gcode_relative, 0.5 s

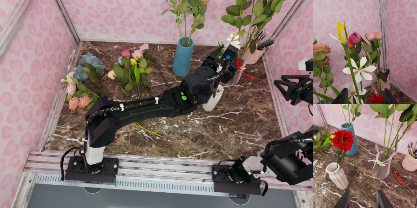R 282 -390 316, 75 54 -38, 58 -82 -2, 36. L 322 -179 403, 85 -51 15, -48 -86 -16, 48. Camera -122 28 871, 46 3 -89, 6 -100 0

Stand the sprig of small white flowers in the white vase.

T1 G91 G1 X0.1 Y-0.7 Z-0.3 A0.2 B0.2 C0.1 S36.8
T2 G91 G1 X3.9 Y-21.2 Z-3.6 A-0.2 B-0.6 C-0.4 S7.4
